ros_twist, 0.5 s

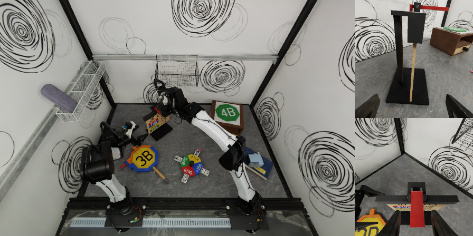R 445 137 299, 63 60 -50, 69 -72 0, 41. L 389 268 131, 69 -71 -14, -71 -70 6, 93. Camera -137 52 894, 64 -1 -77, 0 -100 1

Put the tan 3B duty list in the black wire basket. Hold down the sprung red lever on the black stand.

right_twist: {linear: {x: 0.000, y: 0.000, z: 0.000}, angular: {x: 0.00, y: 0.00, z: 0.00}}
right_gripper: {position: 0.040}
left_twist: {linear: {x: 0.000, y: 0.001, z: 0.000}, angular: {x: 0.00, y: -0.01, z: 0.00}}
left_gripper: {position: 0.094}
